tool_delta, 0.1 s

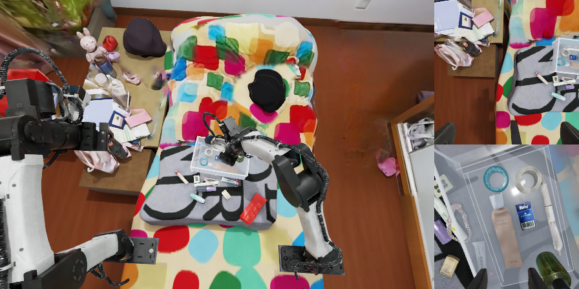R 46 893 342, -26 96 8, 43 4 90, 36. L -322 539 267, 3 89 45, 100 0 -6, 94. Camera 1016, 1 91 41, 100 -1 0

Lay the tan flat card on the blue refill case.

R477446497492503527499 L500500500
